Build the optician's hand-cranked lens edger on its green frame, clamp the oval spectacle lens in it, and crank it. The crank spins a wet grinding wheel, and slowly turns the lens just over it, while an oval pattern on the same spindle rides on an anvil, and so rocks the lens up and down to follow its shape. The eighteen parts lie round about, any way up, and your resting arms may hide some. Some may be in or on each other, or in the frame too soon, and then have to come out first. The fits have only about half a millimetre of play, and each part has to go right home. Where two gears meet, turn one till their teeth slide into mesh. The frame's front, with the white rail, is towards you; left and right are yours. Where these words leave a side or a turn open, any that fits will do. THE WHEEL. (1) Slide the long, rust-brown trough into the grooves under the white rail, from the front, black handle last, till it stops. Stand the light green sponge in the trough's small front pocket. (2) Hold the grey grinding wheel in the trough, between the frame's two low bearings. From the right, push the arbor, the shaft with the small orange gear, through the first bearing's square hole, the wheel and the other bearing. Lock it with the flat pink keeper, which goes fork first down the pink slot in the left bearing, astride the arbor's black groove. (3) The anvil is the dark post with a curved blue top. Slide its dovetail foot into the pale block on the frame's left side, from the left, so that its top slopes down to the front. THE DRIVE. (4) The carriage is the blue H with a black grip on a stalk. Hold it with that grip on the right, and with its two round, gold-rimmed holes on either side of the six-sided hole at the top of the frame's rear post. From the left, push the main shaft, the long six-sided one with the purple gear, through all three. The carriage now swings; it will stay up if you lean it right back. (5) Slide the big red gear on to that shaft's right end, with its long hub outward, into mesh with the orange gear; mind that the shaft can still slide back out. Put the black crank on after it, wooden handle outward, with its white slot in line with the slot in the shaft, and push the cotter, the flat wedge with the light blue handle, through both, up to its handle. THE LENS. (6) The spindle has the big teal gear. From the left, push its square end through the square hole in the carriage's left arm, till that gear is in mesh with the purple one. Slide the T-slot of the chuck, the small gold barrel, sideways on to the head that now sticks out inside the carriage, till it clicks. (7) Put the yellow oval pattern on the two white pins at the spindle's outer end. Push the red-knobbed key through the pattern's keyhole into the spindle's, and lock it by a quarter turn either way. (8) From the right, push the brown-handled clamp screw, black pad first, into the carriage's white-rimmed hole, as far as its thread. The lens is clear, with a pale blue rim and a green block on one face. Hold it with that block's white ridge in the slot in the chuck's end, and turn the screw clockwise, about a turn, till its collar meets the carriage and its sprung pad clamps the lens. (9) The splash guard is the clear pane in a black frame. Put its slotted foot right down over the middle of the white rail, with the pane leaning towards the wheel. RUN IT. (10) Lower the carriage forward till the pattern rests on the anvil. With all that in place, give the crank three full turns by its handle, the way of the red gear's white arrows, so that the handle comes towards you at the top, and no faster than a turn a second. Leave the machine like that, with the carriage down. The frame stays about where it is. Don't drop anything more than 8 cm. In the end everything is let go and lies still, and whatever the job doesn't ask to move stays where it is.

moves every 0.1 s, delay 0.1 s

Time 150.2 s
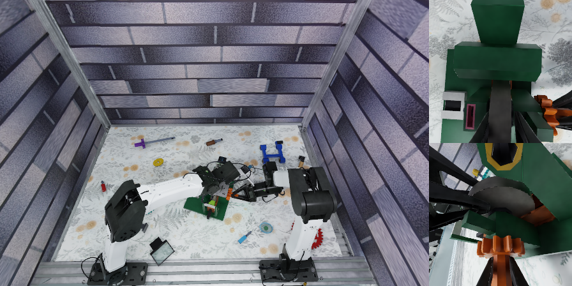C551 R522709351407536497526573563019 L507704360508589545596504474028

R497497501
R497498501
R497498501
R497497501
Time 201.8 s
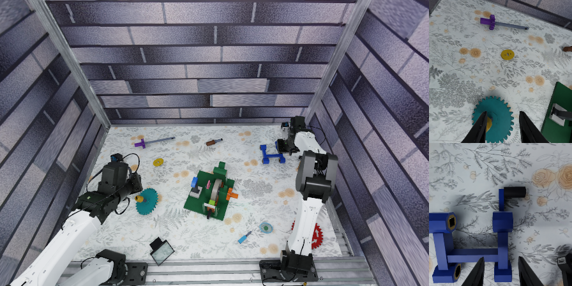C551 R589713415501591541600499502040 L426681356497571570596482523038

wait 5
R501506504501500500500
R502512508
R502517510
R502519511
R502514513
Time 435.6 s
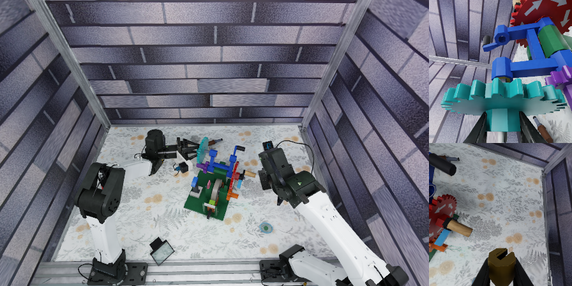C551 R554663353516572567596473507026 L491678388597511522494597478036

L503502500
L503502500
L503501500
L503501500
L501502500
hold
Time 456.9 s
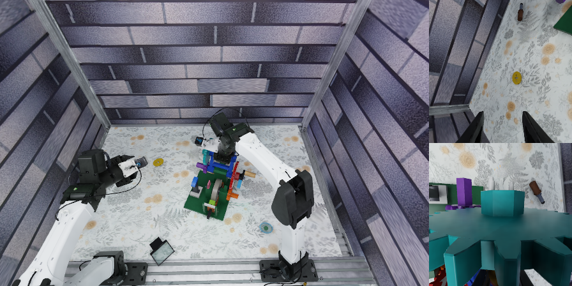C551 R508680381485591539530467589027 L429668366525556579539569439046

R500500500500500500519
R502502495
R503503493497500499500
R503503493497500499500
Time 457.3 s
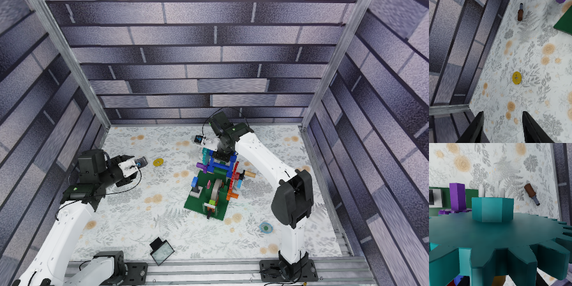C551 R507679384484590542531464588046 L429668366525556579539569439046

R503503493497500499500
R503503493497500499500
R503503494
R502502495
R504495491497500499500
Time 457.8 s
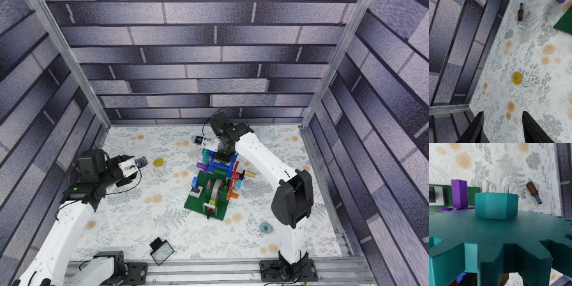C551 R508680382485590540531466589046 L429668366525556579539569439046

R506488486497500498500
R505480485
R503472488
R501470492503500502500
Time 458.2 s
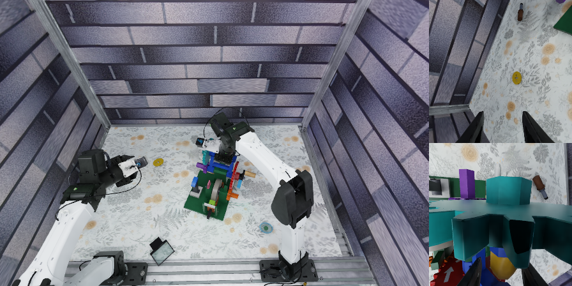C551 R510678379488593536530469590046 L429668366525556579539569439046

R500471495504500503500
R500478496504500503500
R499480498504500503500
R498483498503500503500
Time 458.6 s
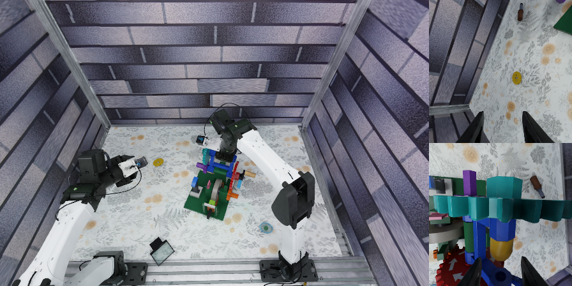C551 R511675379488592536530468590046 L429668366525556579539569439046

R498484498503500502500
R497484498504500503500
R497486499503500503500
R498487499503500502500
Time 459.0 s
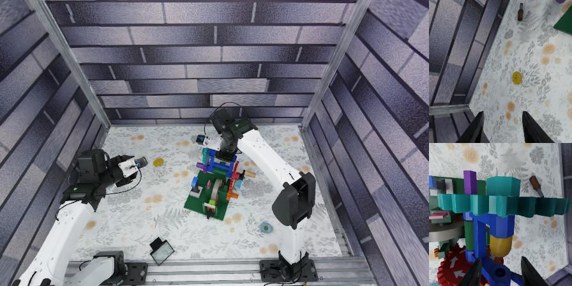C551 R511673378487592537530468590046 L429668366525556579539569439046

R498490500503500502500
R498495499
R498498499
R498501500
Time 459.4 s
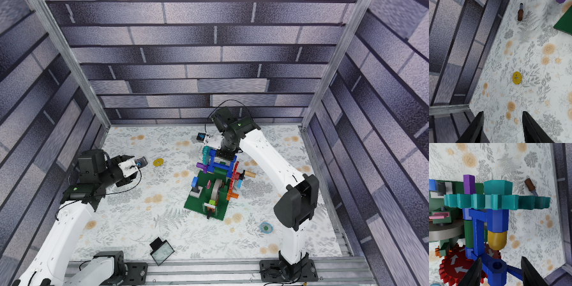C551 R511670378486591540531466589046 L429668366525556579539569439046

R498504500
R499504501
R499504501
R499504501
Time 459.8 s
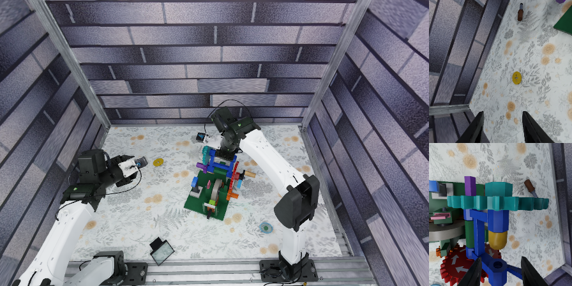C551 R510670378485591540531466589046 L429668366525556579539569439046

R500504501
R500503500
R500503500
R500502500
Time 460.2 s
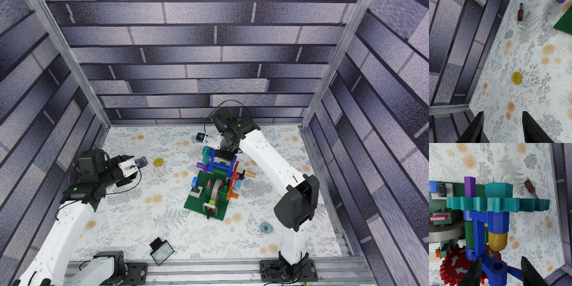C551 R510670378485591540531466589046 L429668366525556579539569439046

hold
hold
hold
R512498500502505501500 L500511507494499500524
R524496500504509502500 L500521514489497500524
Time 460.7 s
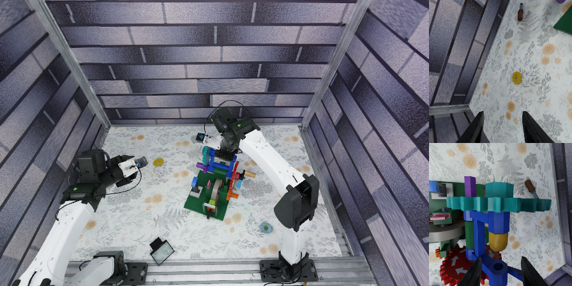C551 R510671378485591540531466589046 L429669366525556579539569439056

R544493493506515503500 L500538526480495500514
R558484490509519505500 L499544533475493500500
R567480487511521505500 L501546535473493499500
R567481486511521505500 L501548534471493499500
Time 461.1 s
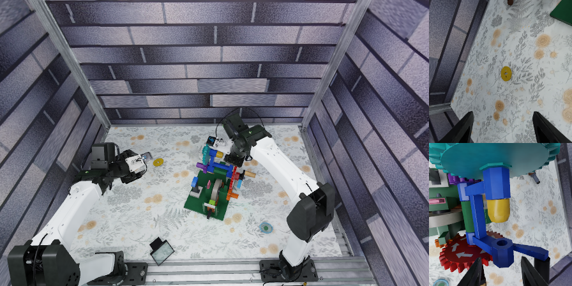C551 R526671373490589544545464582046 L428684376523573564542552426069

R562486486509519504500 L501549531470493500500
R558491487508518503500 L502550530470493500500
R551493489507516502500 L503547526471493501500
R546493490506514502500 L503545522471494501500
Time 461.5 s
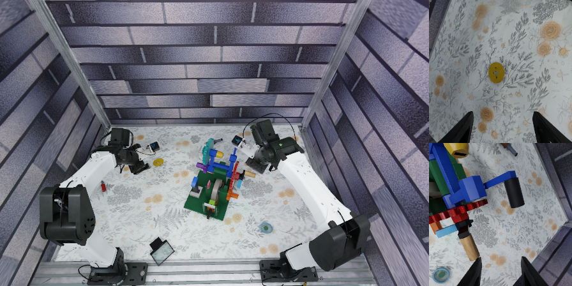C551 R545668367497585552561460568046 L428700390521588542548528417069

R538493493505511502500 L503539518474495501500
R533493494505510502500 L503536515476495501500
R525495495504507502500 L502531509478496501500
R520496496503505501500 L503528507480497501500
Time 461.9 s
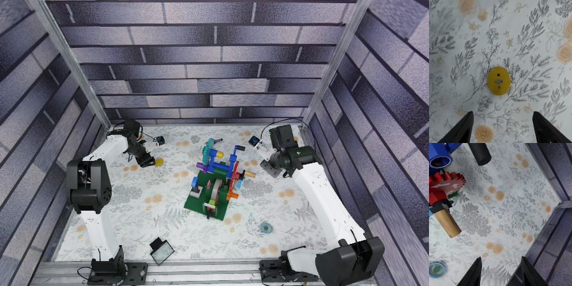C551 R557667364503583556570458559046 L428711400520595525552512415069

R512497499502503501500 L503522505485498501500
R505497501 L503518504488498501500
R501498501 L503513497491499501500
R501498501 L503509494492500501500
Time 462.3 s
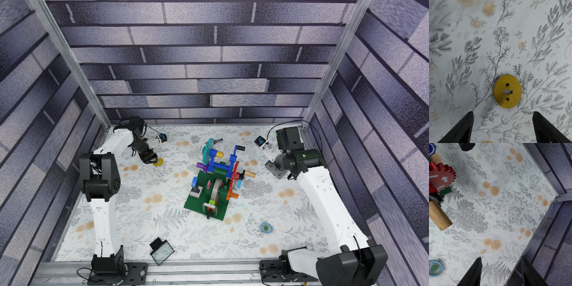C551 R560666364505583556571458556046 L428716406520596519553506416069

R501498501 L503507490493500501500
R501498501 L503507491494500501500
R501498501 L503508492494500501500
L503508492494500501500
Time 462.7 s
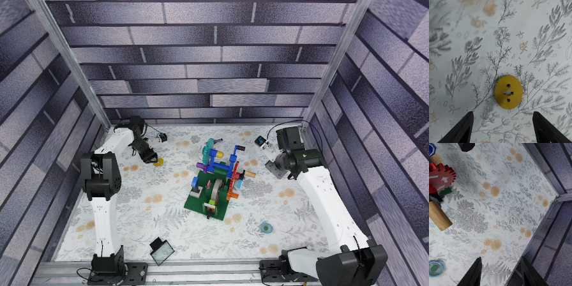C551 R560666364504582556572458556046 L428716405520596518553504415069

L502507493495500501500
L501505495497500501500
L500501497
hold
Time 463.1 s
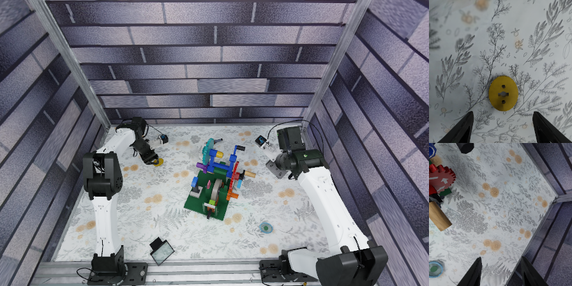C551 R560666364504582557572458556046 L429718403519597514553501415069

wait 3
L502506503
L503512506502499500500
L504518506
L504521504
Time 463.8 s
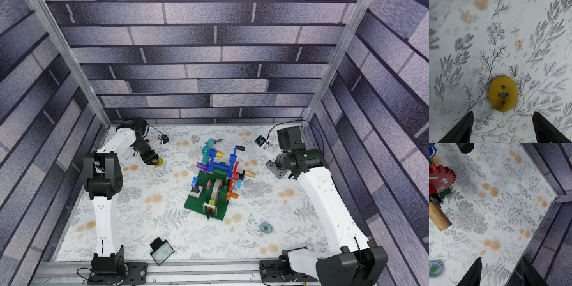C551 R560666364504582557571458556046 L430719404519597515554502416069

L503519502
L502518501
L502515502
L502516501
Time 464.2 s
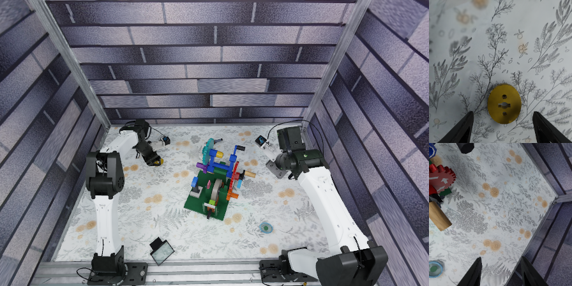C551 R560666364504582557571458556046 L431723405519597515554503416069

L501515500
L501515498498500500500
L501515497
L501514497
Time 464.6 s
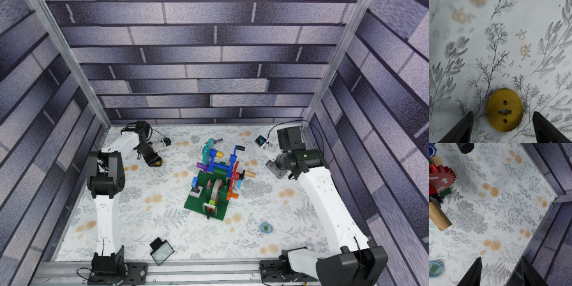C551 R560666364504582557571458556046 L431725405519597514554502416069

L501511498
L501509498
L500508498
L500509498
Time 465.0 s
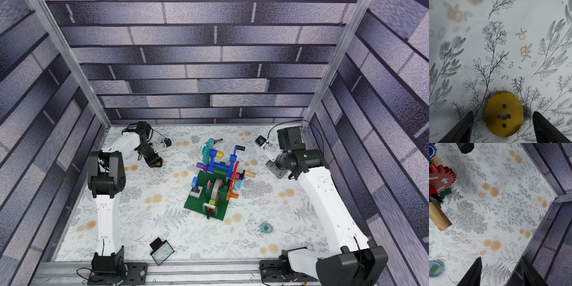C551 R560666364504582557571458556046 L431726405519597514554502416069

L500509498
L500509497
L500507497
L500504498
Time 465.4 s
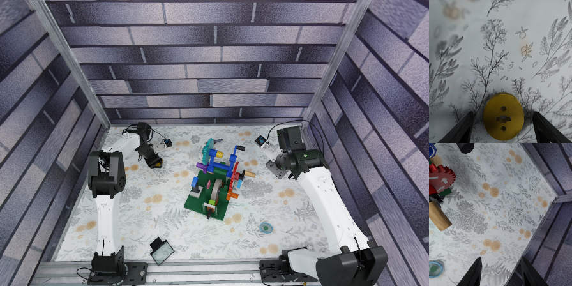C551 R560666364504582557571458556046 L431728404519597514554501416069

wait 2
L500503500
L500504501
L500504501
L500504500
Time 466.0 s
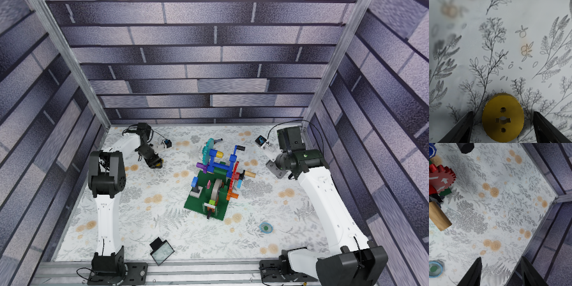C551 R560666364504582557571458556046 L431728405519597514554502416069

L500504499499500500460
L500504499499500500460
L500504498498500500460
L500504497498500500460
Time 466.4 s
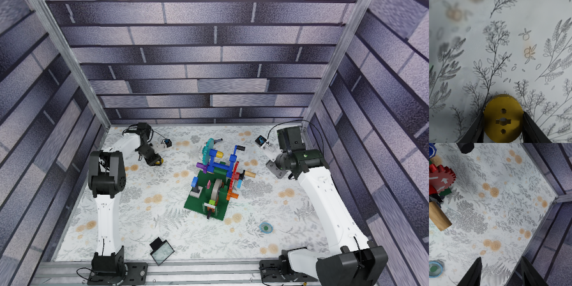C551 R560666364504582557571458556046 L431728405519597515554503416042

L500504497498500500460
L500504497498500500460
L500504496
L500504496
L500496493496500500490
L500487489494500500490
L500479491496500500490
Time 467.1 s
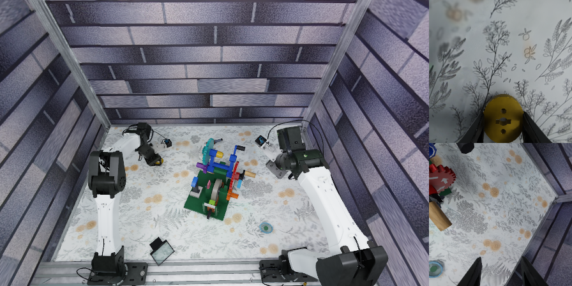C551 R560666364504582557571458556046 L431728404519597514554502416042

L500472496
L500470502501500500490
L500468506503500500490
L500474505504500500490
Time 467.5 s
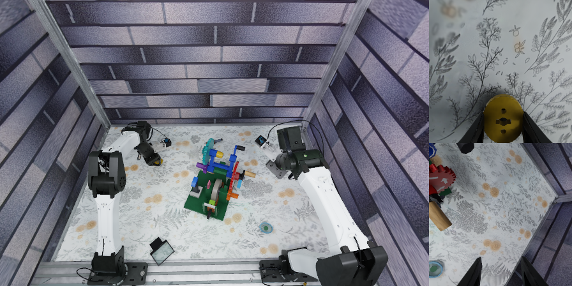C551 R560666364504582557571458556046 L431724404518598511554499416042

L500479504503500500490
L500481503
L500481503
L500481504503500500490
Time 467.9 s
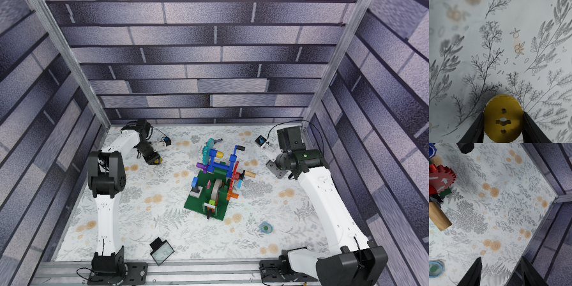C551 R560666364504582557571458556046 L431723403518598510554499416042

L500481505504500500490
L500482505504500500490
L500485503503500500490
L500487502
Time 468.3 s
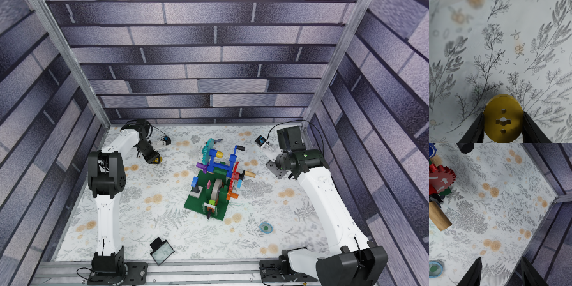C551 R560666364504582557571458556046 L431721404518598511554500416042

L500489502
L500494501
hold
L500502500
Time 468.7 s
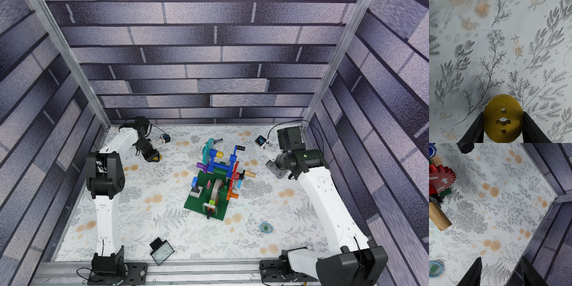C551 R560666364504582557571458556046 L431718405518597514554502416042

L500503500
L500503500
L500502500
L500503500
L500502500
L500502500
L500502500
L500502500
L500502500
L500502500
L500502500
hold
L512495501499490490490
L524488503499480480490
L537478499496470469490
L545468495494465461490
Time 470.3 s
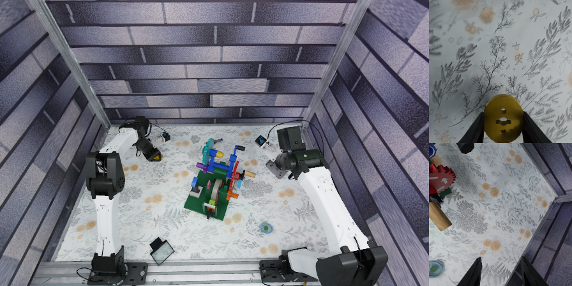C551 R560666364504582557571458556046 L435717405527595514566493425042

L549458492491465457490
L550453494489467456490
L550453494485471455490
L550456491481474455490
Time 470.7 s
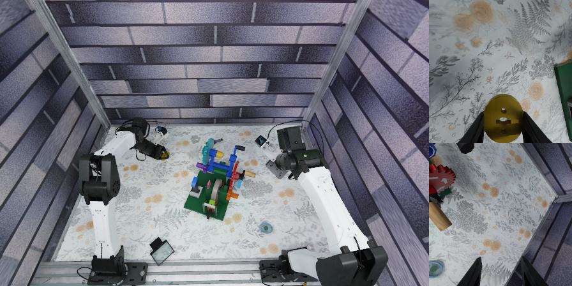C551 R560666364504582557571458556046 L448707402554582520579459454042

L549457488476478455490
L548456486473482455490
L547453486470487457490
L546452484468492458490
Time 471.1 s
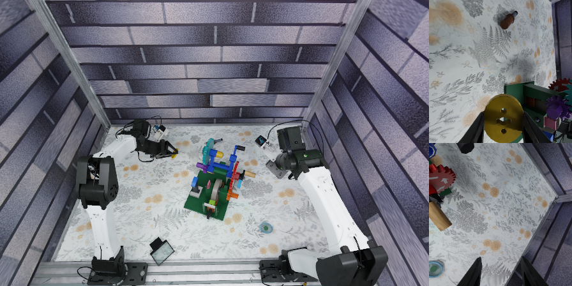C551 R560666364504582557571458556046 L461698399578560517563423487042

L544454483467497461490
L541457481466501464490
L536461482468505469490
L531466484470507473490
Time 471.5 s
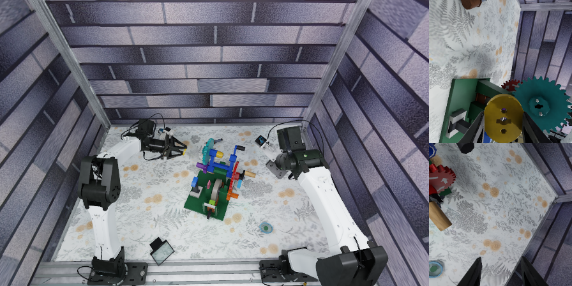C551 R560666364504582557571458556046 L474686396593535506534407517042

L526474487474509479490
L522481490477510483490
L517489494483509487490
L513495497487507490490
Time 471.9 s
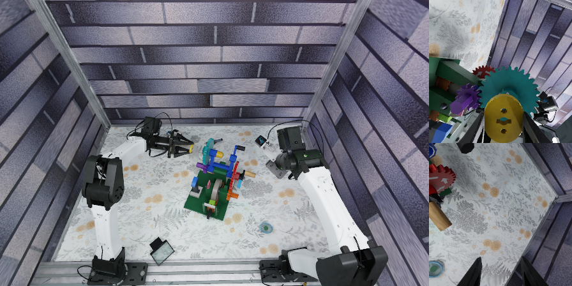C551 R560666364504582557571458556046 L482679393598519493520409536042

L509497498492505493490
L507498499497504494490
L506500499499503495490
L506502498500503496490
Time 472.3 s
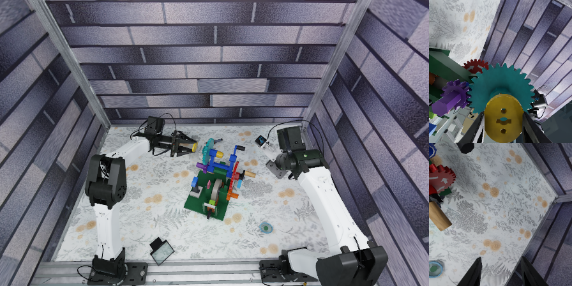C551 R560666364504582557571458556046 L485677393598515491517411541042

L506505496500503497490
L505506495500502498490
L505507495500502498490
L505506494
